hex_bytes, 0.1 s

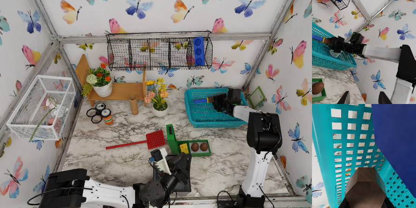R 346 804 719, -26 56 79, 17 83 -53, 34. L 104 624 273, 61 -12 78, 46 -75 -47, 35. Camera 886, -1 76 65, 100 1 0

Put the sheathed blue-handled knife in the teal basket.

8017FC7FD800800800ADF8068068038008008009D1
